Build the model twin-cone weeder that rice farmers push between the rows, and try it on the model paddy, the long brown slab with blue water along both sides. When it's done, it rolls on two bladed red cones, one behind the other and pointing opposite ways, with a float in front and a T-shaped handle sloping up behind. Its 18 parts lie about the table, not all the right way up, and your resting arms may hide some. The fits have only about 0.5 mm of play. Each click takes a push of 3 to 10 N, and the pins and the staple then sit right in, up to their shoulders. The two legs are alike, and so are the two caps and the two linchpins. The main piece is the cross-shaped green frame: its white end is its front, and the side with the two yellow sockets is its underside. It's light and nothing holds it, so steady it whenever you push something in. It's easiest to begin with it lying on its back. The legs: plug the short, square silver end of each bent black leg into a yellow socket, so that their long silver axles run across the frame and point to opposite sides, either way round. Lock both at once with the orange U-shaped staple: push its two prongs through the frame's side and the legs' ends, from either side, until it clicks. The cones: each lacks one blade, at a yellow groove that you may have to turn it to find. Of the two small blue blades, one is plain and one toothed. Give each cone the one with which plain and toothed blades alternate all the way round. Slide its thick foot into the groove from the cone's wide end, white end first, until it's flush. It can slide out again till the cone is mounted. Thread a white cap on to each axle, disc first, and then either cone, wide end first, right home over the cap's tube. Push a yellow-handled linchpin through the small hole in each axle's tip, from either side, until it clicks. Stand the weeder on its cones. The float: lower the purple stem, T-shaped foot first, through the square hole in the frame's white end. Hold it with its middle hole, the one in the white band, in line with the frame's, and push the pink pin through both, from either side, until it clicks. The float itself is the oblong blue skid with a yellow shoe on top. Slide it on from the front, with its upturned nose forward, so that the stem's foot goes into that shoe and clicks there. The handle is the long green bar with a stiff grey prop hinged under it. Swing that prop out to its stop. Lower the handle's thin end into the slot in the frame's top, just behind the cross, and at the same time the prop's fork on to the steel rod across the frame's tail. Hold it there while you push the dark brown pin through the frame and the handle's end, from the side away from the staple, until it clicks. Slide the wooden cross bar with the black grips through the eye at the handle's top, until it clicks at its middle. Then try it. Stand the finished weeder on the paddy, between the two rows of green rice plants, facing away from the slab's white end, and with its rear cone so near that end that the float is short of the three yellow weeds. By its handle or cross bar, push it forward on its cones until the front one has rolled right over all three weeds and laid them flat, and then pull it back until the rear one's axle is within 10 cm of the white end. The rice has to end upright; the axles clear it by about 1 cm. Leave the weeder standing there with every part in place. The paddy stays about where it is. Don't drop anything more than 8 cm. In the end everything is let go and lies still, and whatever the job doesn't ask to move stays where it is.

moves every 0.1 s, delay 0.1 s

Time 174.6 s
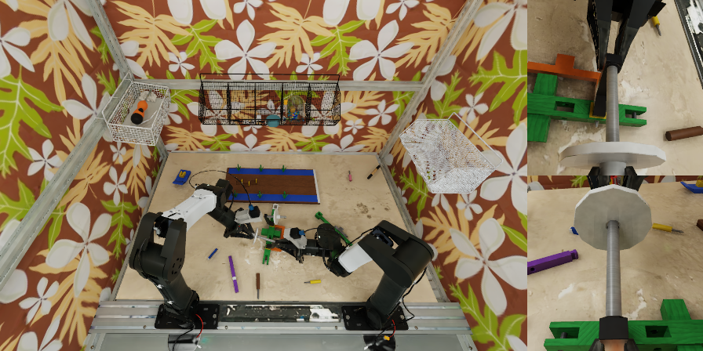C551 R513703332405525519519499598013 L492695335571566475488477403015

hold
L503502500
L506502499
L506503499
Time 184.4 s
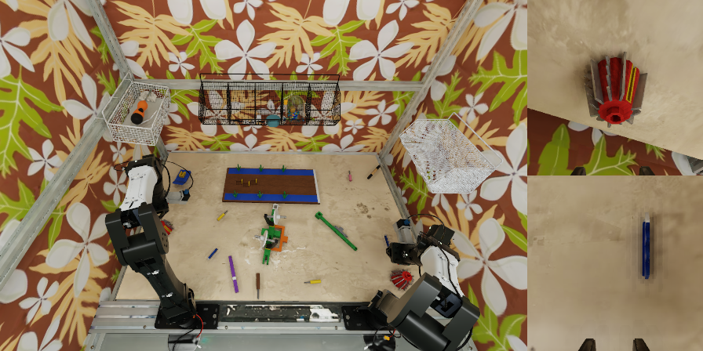C551 R619709328495590542600507496023 L402691354478597490545501410034

R521484517510502492500 L499499497
R520484517510502492500 L499499497
R520484517510502492500 L499499497
R520484517509502492500 L499500497
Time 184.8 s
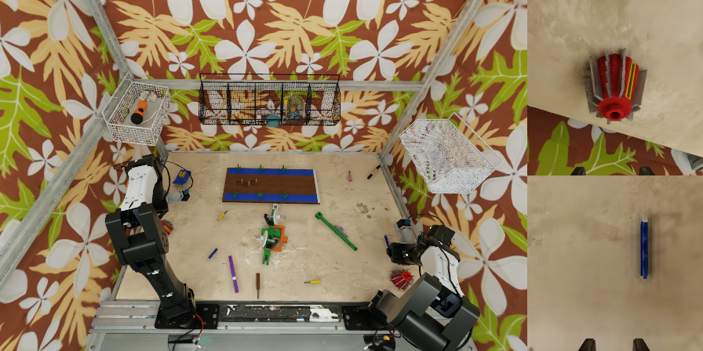C551 R619709328496590543600507496023 L402691353477597490544501410034

R519484517509502492500 L499499498
R519484517509502492500 L499499498
R520484517509501492500 L499499498
R520484516509502492500 L500500497
R520484516509501492500 L500500497
R519484517510501491500 L500500498
R519484517510501491500 L500500498
R519484516510501491500 L500500498
R519484516509501492500 L500500498
R519484516509501492500 L500500498
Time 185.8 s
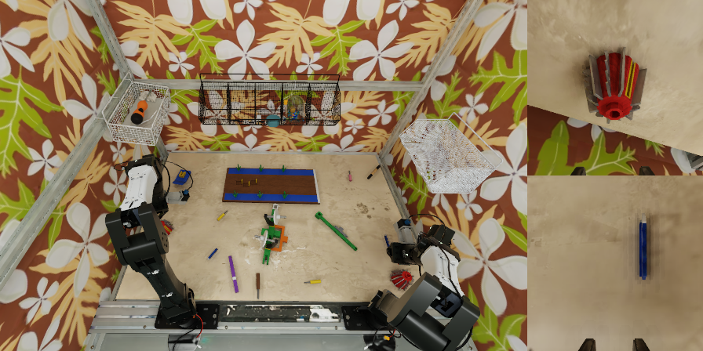C551 R620709328496590543600507496023 L402691353477597489544501410034

R519484516509501492500
R519484516509501492500
R519484516509501492500
R519484516509501492500
R517485515509501492500
R513489512507501494500
R508492508505500495500
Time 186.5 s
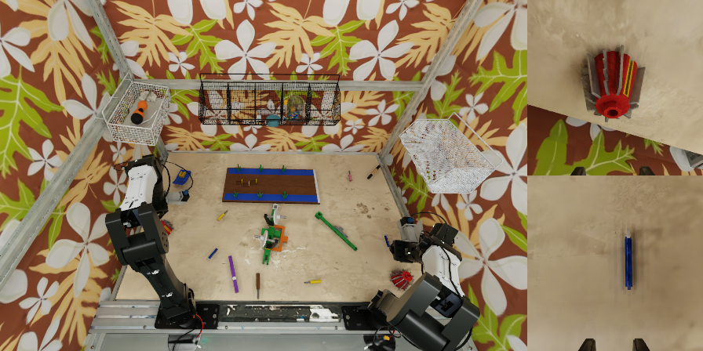C551 R623707330500588547600503495023 L402691353477597489544500410034

R506494506504500496500
R506494506504500497500
R505494505504500497500
R505494505504500497500
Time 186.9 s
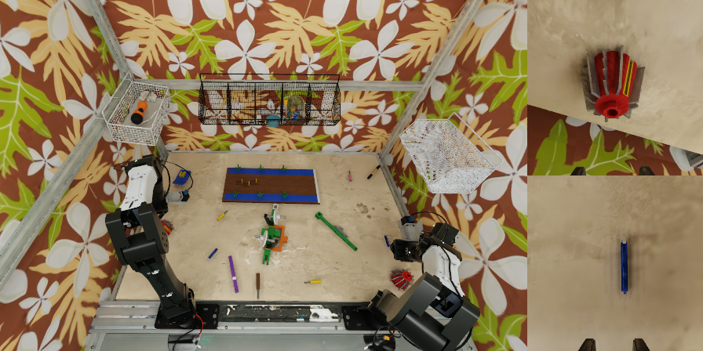C551 R623706331501588547600502495023 L402691353477597489544500410034

R505494505504500497500
R505494505504500497500
R504494505503500497500 L500503500
R504494505503500497500 L499506500
R503495504503500498500 L499509499
R503496504503500498500 L499510499
R503496504503500498500 L498512499
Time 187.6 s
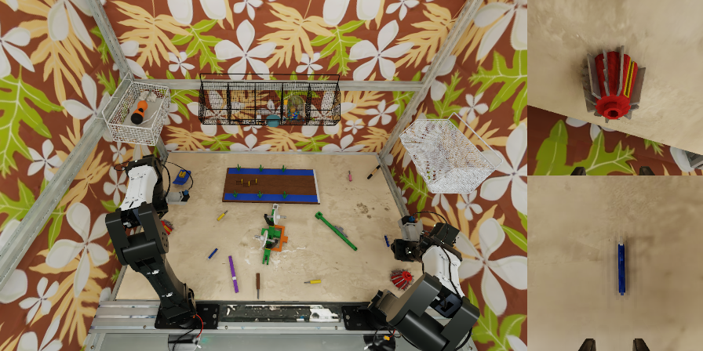C551 R624706331501588548600502495023 L402692353477597488544500410034

R503496504503500498500 L497512500
R502496503 L497513500
R502496503 L497513499
R502497503 L496513499
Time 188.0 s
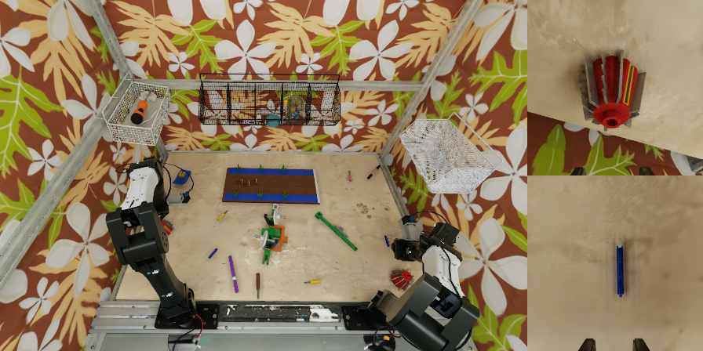C551 R624706331502587548600501495023 L402695353477597488545500410034

R502498503 L496513499
R502498503 L496513499501501500500
R502498503 L497512499
R501498502 L497512500
